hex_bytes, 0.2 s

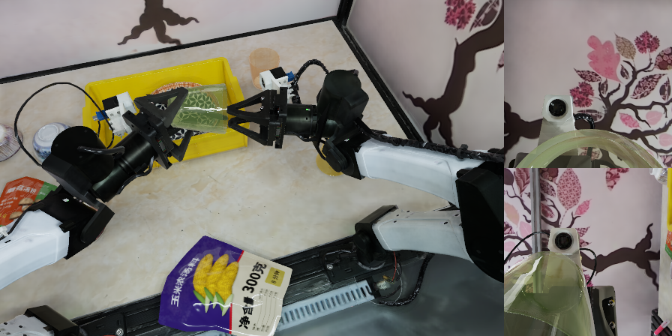R -29 473 378, -100 -1 6, -1 100 1, 36. L -114 440 365, 64 -3 77, -4 -100 -1, 71. Camera 711, 0 87 50, 100 0 0

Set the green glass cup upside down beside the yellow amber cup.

9358337576F29128A981A800800800800800800ABF
